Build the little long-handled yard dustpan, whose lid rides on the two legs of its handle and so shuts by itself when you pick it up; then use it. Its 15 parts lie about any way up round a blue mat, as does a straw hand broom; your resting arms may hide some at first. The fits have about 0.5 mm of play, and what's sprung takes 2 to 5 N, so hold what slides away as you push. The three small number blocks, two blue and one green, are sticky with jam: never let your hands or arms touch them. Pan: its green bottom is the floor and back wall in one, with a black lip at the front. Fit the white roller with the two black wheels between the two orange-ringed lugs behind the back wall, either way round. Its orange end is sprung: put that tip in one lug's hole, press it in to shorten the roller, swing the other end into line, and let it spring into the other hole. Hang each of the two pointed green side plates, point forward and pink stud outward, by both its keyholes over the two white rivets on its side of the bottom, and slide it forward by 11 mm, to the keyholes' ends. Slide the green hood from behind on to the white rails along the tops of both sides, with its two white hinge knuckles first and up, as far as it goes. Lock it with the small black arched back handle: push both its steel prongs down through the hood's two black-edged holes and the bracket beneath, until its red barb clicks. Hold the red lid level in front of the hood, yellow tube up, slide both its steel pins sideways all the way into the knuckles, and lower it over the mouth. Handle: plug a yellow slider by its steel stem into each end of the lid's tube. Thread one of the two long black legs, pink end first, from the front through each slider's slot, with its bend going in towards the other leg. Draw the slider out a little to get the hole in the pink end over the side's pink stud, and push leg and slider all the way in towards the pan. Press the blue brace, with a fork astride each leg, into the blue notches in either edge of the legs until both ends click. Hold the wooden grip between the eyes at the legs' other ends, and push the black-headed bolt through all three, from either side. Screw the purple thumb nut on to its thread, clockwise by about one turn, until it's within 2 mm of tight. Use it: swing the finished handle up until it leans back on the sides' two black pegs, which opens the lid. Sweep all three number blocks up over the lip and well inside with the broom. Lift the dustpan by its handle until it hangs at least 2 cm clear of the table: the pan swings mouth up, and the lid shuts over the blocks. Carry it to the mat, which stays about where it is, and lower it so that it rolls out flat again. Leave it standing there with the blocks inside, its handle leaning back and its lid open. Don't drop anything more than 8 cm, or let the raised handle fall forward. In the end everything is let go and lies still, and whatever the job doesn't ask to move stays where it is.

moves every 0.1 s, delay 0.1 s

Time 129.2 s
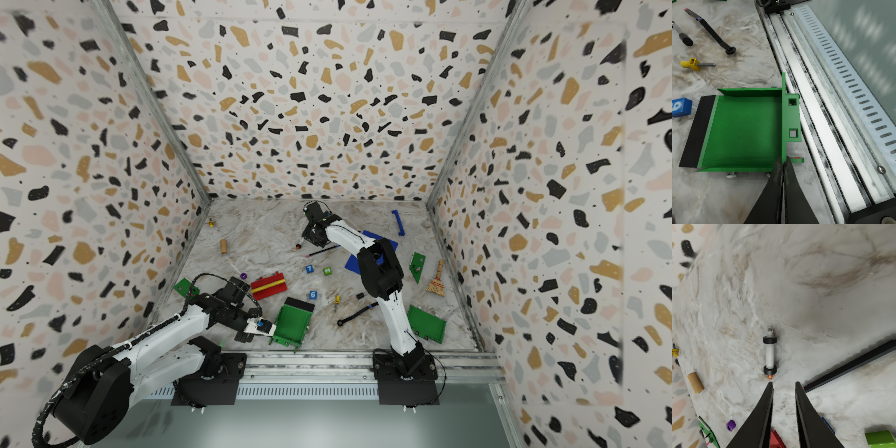C550 R474700400467586540582546467022 L459711305572566481473502404004

R483505504500502504500 L501498500
R486504504501502504500
R486504504501501503500
R486505503501501503500
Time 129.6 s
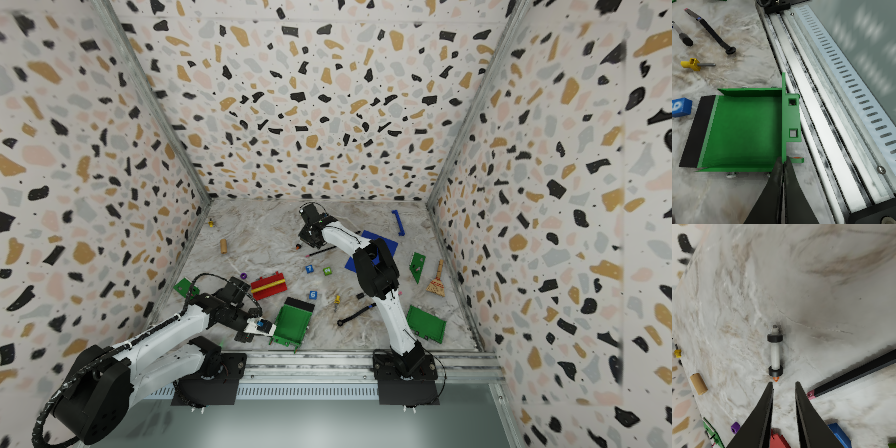C550 R471702400466585540580548465022 L459711305572566481473502404004

R486506502500501503500
R488505503
R491502503
R493500504
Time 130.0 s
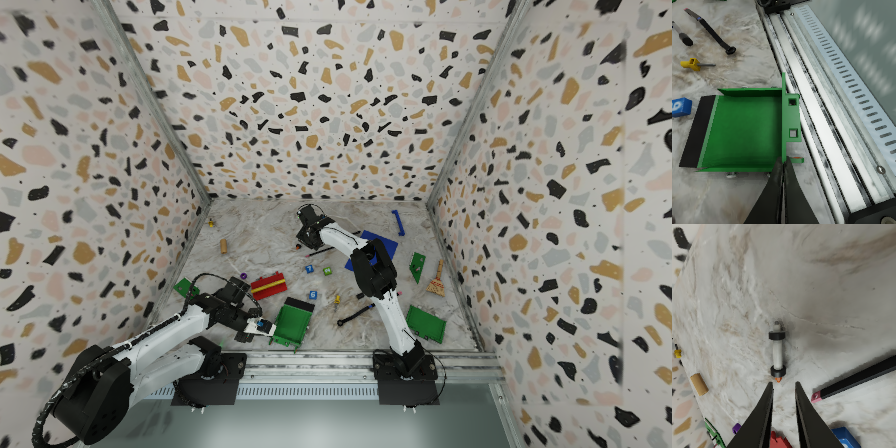C550 R469703400465585539580549464022 L459711305572566481473501404004

R494500504
R494500504
R494500504
R494500504
R494500504
R494500504
R494500504
R494500504
R495500503
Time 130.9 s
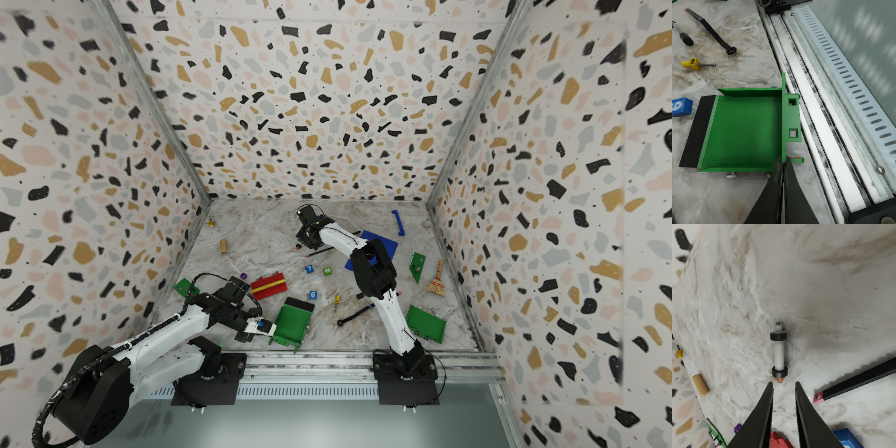C550 R468703400465585539579550464022 L459711305572566481473501404004

R496501502
R498501501
hold
hold
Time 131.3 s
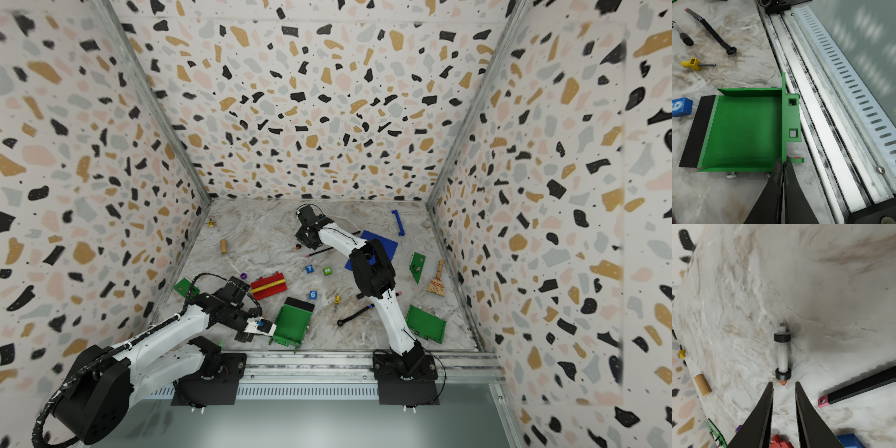C550 R467703401464584540579550464022 L459711305572566481473501404004

hold
R499504503
R498508507
R497511509
R498513510501500500500
R498513509
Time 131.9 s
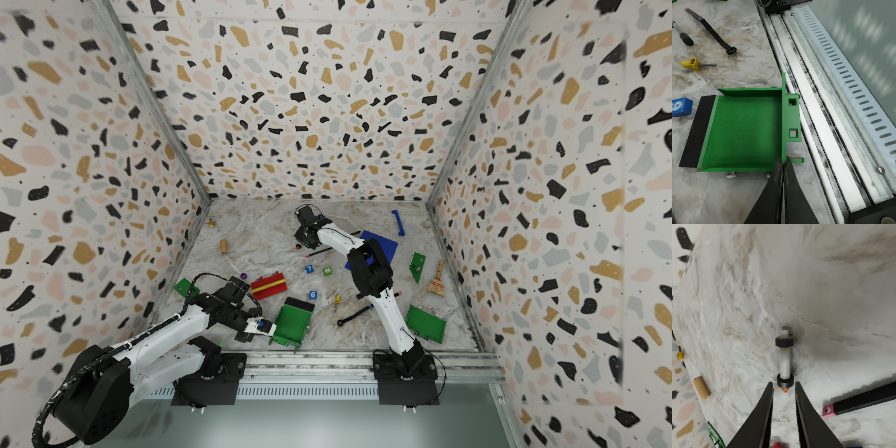C550 R466706402464584540579551464022 L459711305572566481473501404004

R498511509
R497508509
R499504507
R500503506
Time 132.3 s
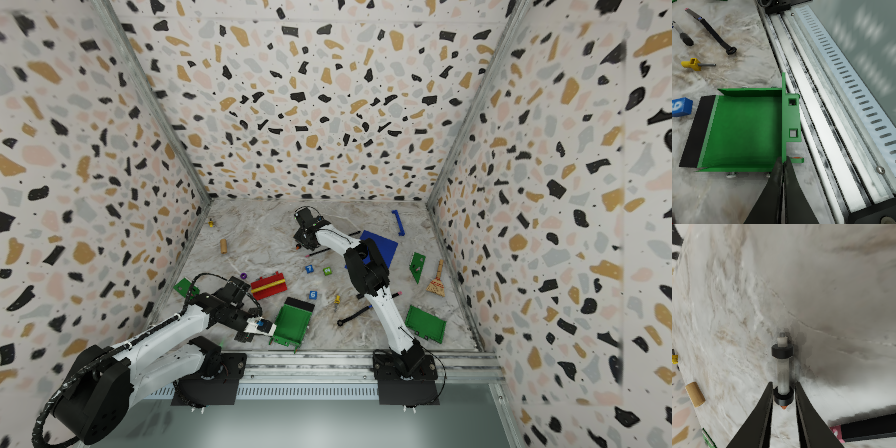C550 R465710404464584540578551464022 L459711305572566481473501404004

R500504506
R499506506
R500508506
R501507505
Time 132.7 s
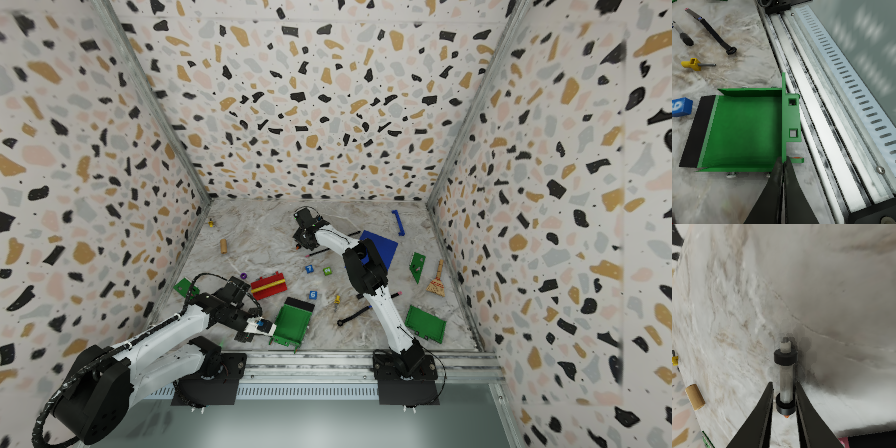C550 R464711405463584541578551465022 L459711305572566481473501404004

R501503504
R502501503
R503501502
R503501502
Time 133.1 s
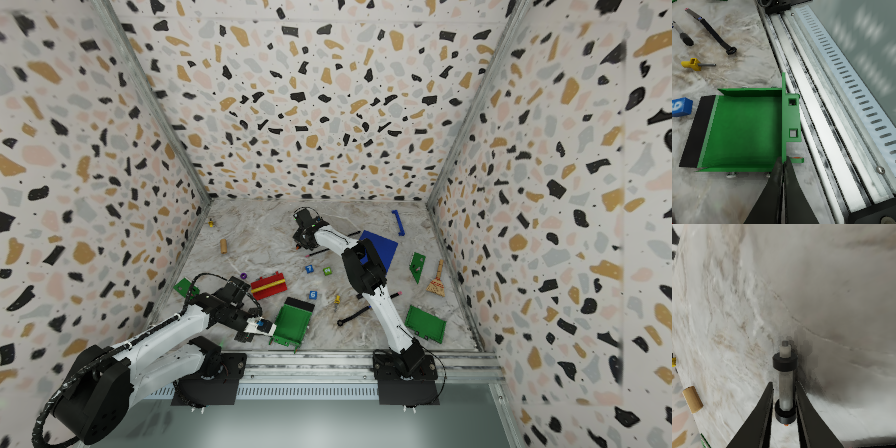C550 R463712406463584541578551465022 L459711305572566481473501404004

R503501502
R503501502
R503501501
R502501501
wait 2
R501501500500499499478
R501501500500499499478
R501501500500499499489
R501500500500500499489
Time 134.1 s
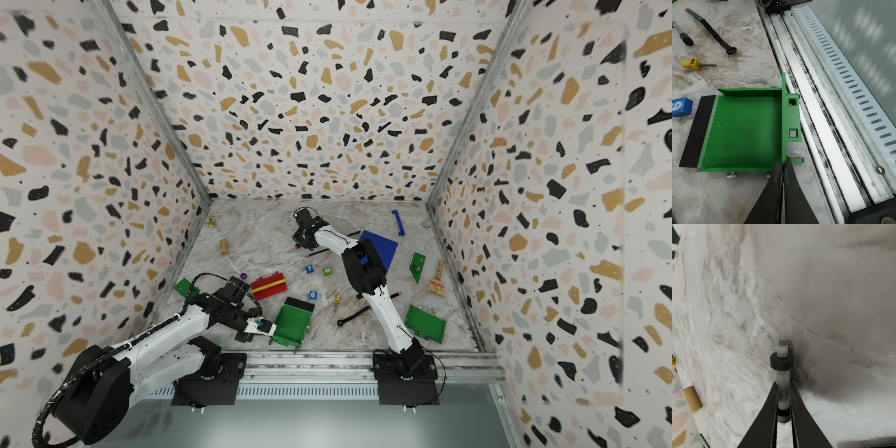C550 R463712406463584541578551465012 L459711305572566481473501404004

R501500500500500499489
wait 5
R502501500
R502501499
R502501499
R502501499
R502501499
R502494499
R502486499
R502479499
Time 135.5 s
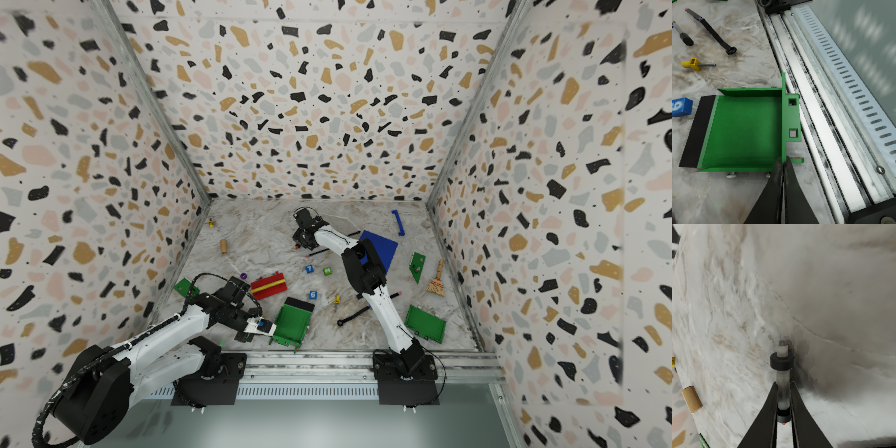C550 R463712406463584540579551465012 L459711305572566481473501404004

R501474499
R497467497503500500490
R493459496507500500490
R488442493512500500490
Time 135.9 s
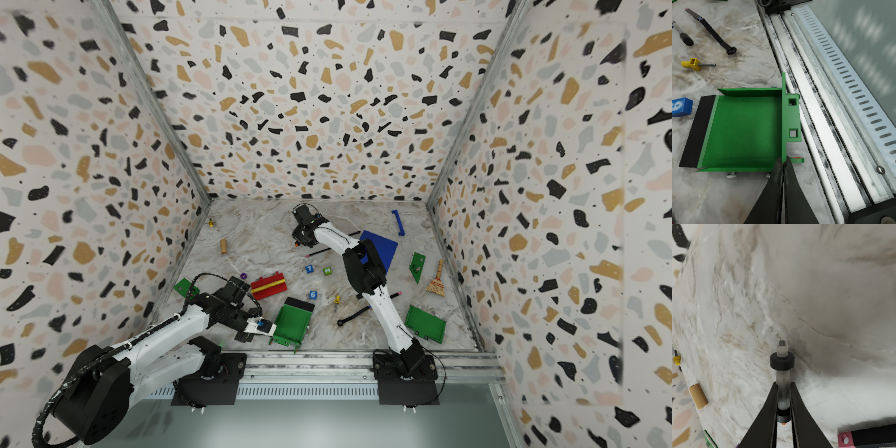C550 R463708406464584540579550465012 L459711305572566481473501404004

R480423489517500501490
R482425492516500503490
R483415493519500504490
R487414493519502504490
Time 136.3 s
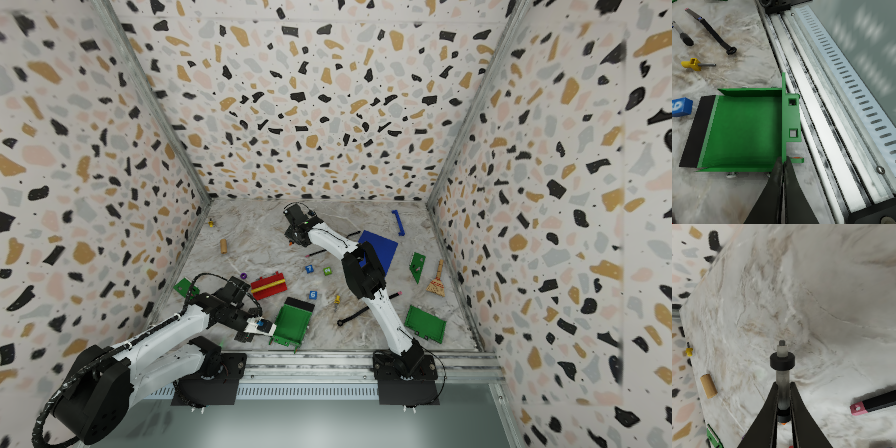C550 R457698402465581547581552472012 L459711305572566481473501404004

R489411489520503504490
R494426494516503504490
R493423488517503505490
R494419485518503505490
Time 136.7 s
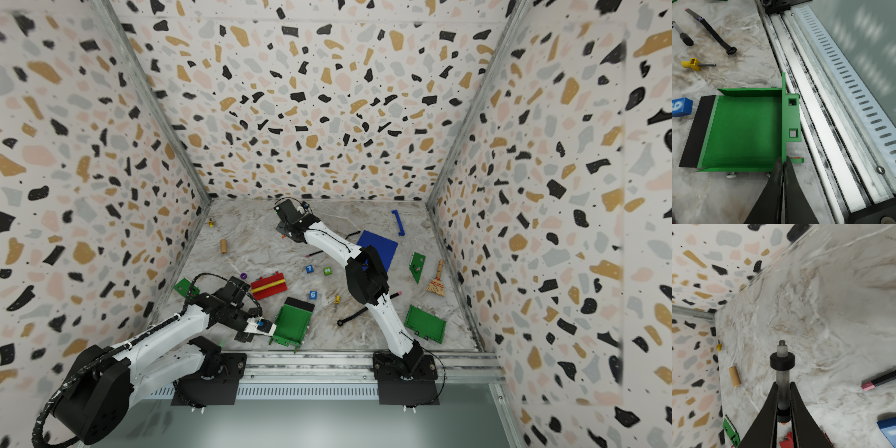C550 R453682400464574557580556478012 L459711305572566481473501404004

R496412481519504506490
R498425484516503506490
R501420483516504507490
R504418482517505507490
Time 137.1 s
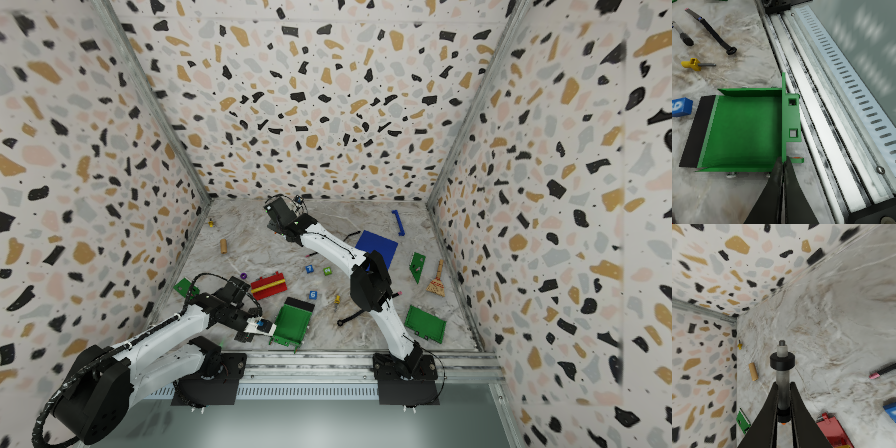C550 R448665393463564567579560486012 L459711305572566481473501404004

R505411477518506508490
R506425480515504508490
R508421477515504509490
R512421474515505509490
